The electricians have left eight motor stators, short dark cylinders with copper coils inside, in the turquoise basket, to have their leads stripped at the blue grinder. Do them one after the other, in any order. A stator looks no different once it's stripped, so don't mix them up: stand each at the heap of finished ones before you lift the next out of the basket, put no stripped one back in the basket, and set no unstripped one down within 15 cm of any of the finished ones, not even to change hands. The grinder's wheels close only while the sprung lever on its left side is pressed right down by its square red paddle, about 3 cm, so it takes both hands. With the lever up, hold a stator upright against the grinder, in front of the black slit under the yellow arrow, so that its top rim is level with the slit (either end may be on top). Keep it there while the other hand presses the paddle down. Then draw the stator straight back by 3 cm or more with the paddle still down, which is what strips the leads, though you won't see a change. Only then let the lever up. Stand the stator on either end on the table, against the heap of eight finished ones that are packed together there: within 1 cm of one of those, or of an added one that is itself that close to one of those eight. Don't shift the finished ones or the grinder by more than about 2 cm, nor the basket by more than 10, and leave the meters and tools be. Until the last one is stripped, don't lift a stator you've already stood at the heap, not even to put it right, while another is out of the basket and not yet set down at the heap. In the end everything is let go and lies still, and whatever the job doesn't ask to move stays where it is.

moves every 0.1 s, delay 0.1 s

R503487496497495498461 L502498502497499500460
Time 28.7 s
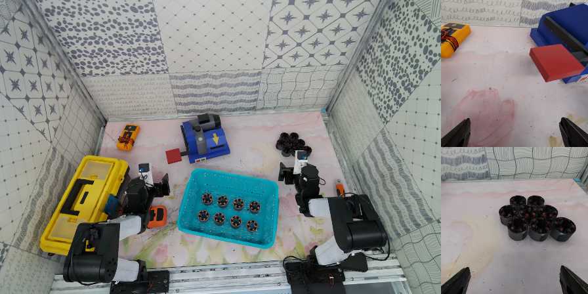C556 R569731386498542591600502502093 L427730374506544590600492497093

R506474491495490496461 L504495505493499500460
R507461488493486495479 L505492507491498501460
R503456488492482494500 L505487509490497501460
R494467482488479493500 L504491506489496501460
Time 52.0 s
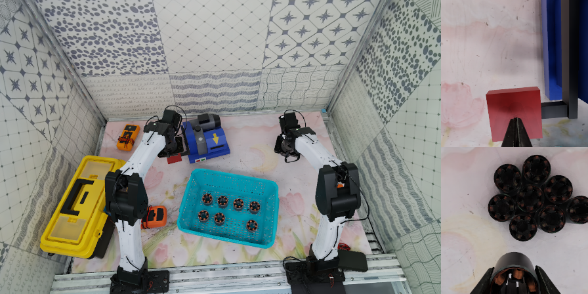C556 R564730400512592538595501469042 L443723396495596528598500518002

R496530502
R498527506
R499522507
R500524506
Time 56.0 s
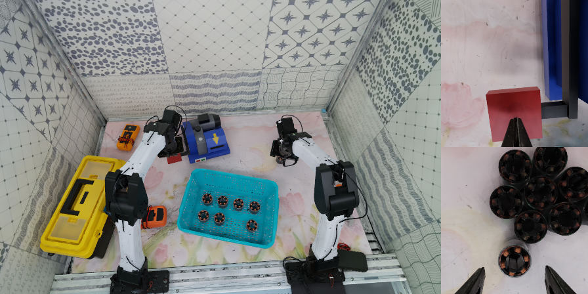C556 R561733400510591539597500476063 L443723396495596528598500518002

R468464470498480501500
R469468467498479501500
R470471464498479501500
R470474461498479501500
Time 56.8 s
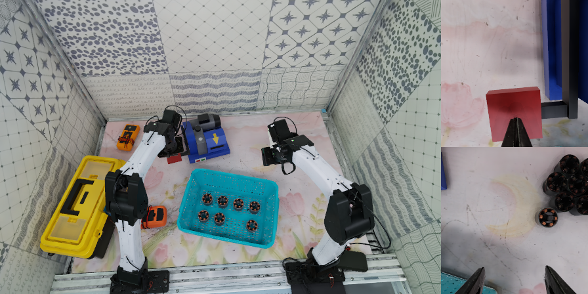C556 R545716382497591541599497514063 L443723396495596528598500518002

R472491454498480501500
R472491454498480501500
R471491456498480501500
R472491456498480501500
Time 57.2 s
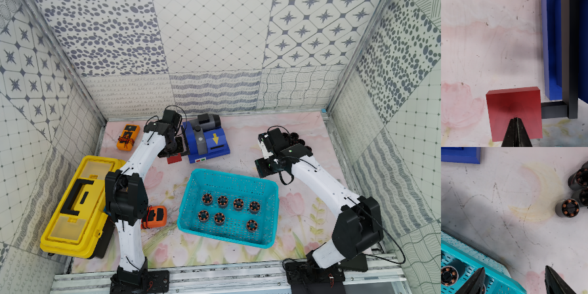C556 R537713370490592539594497533063 L443723396495596528598500518002

R472495456498481501500
R472498455498481501500
R470505458497481501500
R470510461497481501500
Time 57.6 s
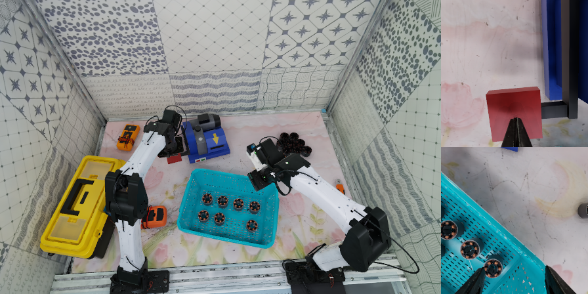C556 R528712358483592536586496551063 L443723396495596528598500518002

R470519468498481501500
R470524473499481502500
R472525483500483503500
R474523490501485504500
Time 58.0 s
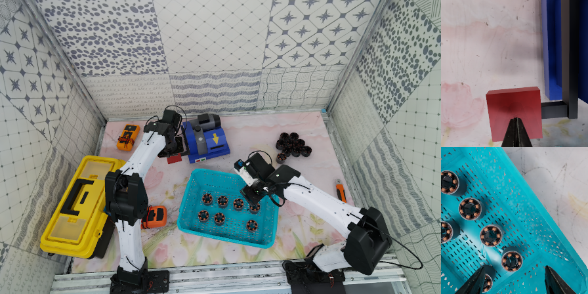C556 R520719348480594529575496566063 L443723396495596528598500518002

R477521495500487504500
R483515496500490503500
R484513496500493503500
R486511495500495504500
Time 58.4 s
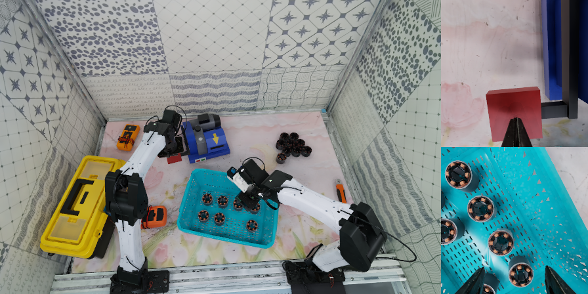C556 R516725347476593527567496574063 L443723396495596528598500518002

R487513494499497503500
R489513494498498503500
R489511495499498503500
R490511495499499503500
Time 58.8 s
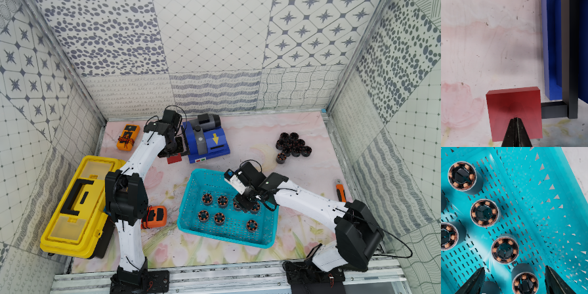C556 R513728347475593527565495575063 L443723396495596528598500518002

R491511494498499502500
R491511494
R493508494
R495506495
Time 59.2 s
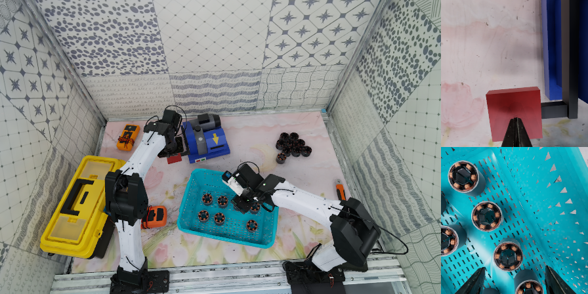C556 R512730347474593527565496576063 L443723396495596528598500518002

R496504495
R497504494
R497504494
R497504494
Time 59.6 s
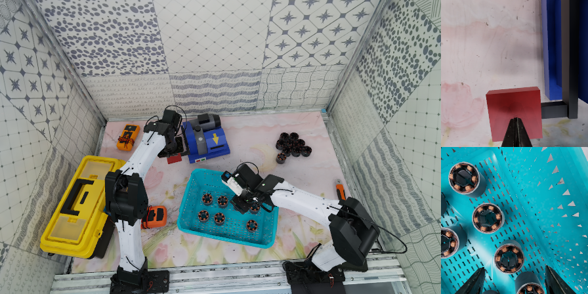C556 R511731347474593527565496576063 L443723396495596528598500518002

R498503495
R498502496
R498501497
R499500498
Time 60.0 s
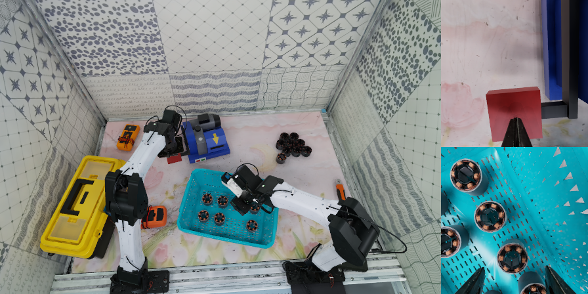C556 R511732346474593526565497576063 L443723396495596528598500518002

hold
hold
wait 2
R500510501501500500492
R500518502501500500492
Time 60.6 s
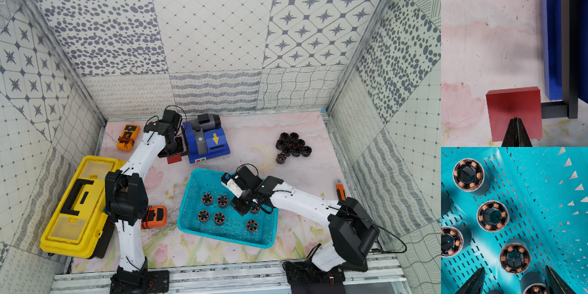C556 R510732346473593525565498576061 L443723396495596528598500518002

R500523502501500500495
R498516503
R497512505
R496509506
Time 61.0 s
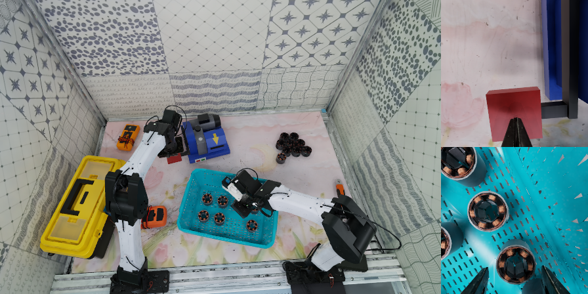C556 R511738345474593525565498576055 L443723396495596528598500518002

R497511505
R499512503
R499511503
R499509503
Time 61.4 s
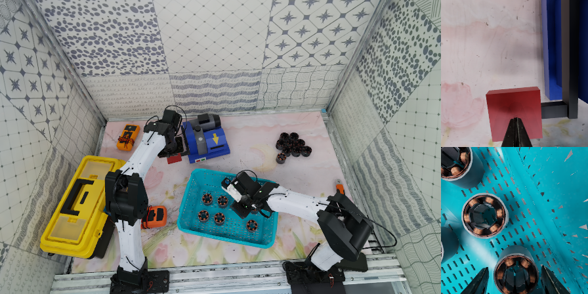C556 R511742345473593525565498576055 L443723396495596528598500518002

R499509503
R499508503
R500506503
R500504503
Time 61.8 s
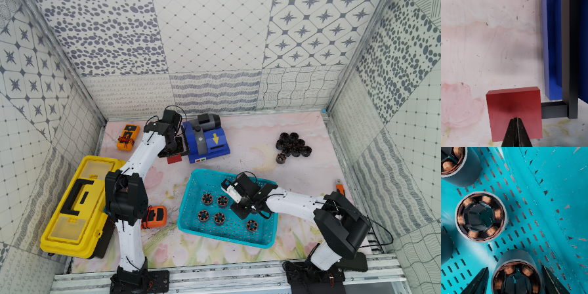C556 R510744346473593526565498576055 L443724396495596528598500518002

R500502502
R501502502
R501502501
R501502501
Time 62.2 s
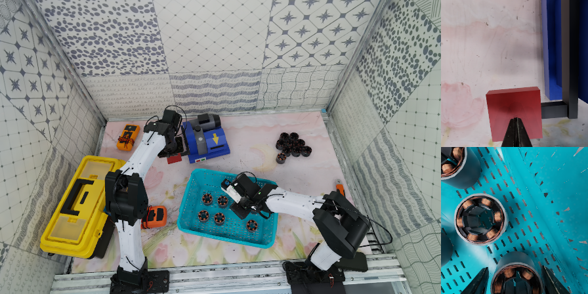C556 R510744346472592526565498576055 L443724396495596528598500518002

R501502501
R501501501
hold
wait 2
R501500501500500500478
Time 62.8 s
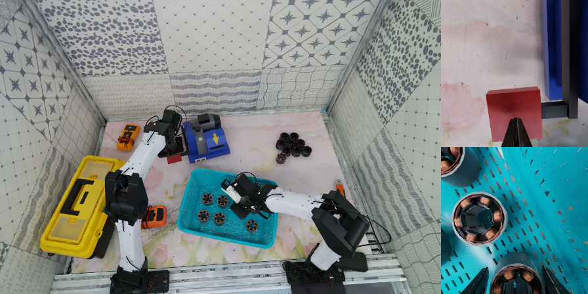C556 R510745346473593526565498576055 L443724396495596528598500518002

R501500501500500500478
R500500501500500500488
R500500500500499500491
R499500500500499500491
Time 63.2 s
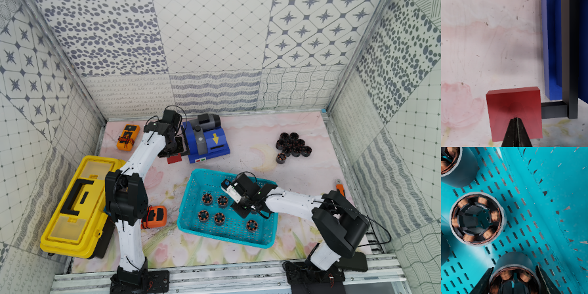C556 R510745346473593526565498576043 L443724396495596528598500518002

R499500500500499500491
hold
hold
R500490500
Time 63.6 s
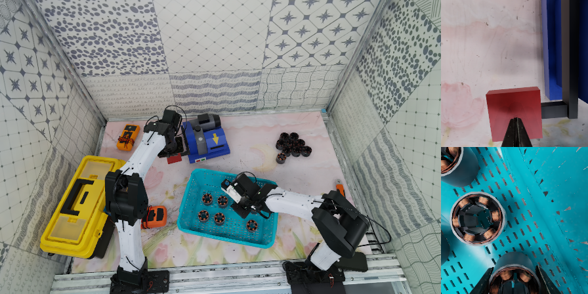C556 R510745346473593526564497576043 L443724396495596528598500518002

R500481500
R499467500
R498453501
R493442506502504503490
R492438509503508504490
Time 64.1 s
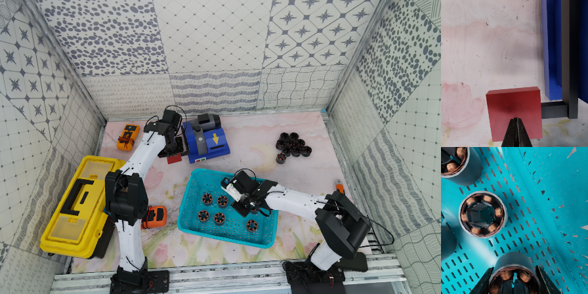C556 R511739346475594524564498577043 L443724396495596528598500518002

R491442510502511503490
R492446509501513502490
R492449512501514501490
R492452515501514500490
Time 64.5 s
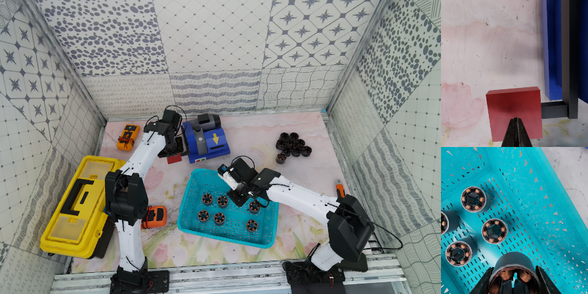C556 R506723350473592528570499571043 L443724396495596528598500518002

R493460521500515499490
R494466524500515499490
R496471530500515499490
R498475535501516499490
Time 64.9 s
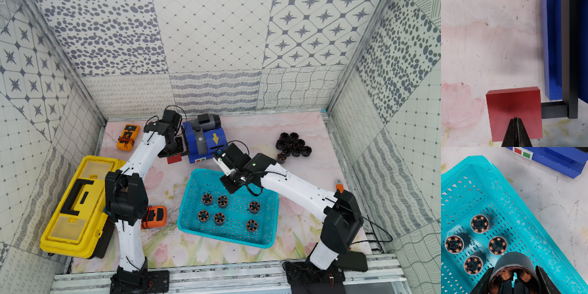C556 R500711357475592531578500563043 L443724396495596528598500518002

R499481540501516499490
R502486544502516499490
R501492544502516500490
R501496544502515500490
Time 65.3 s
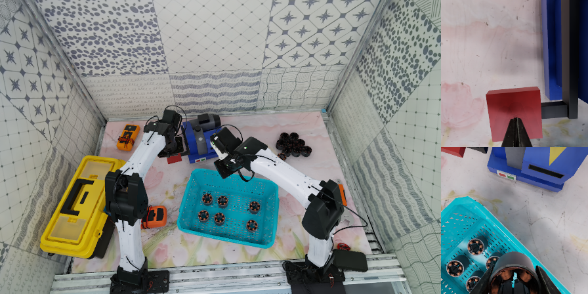C556 R497707370479592533585500552043 L443724396495596528598500518002

R499503541503515500490
R498508540503515501490
R499517533503515501490
R498522531504515501490
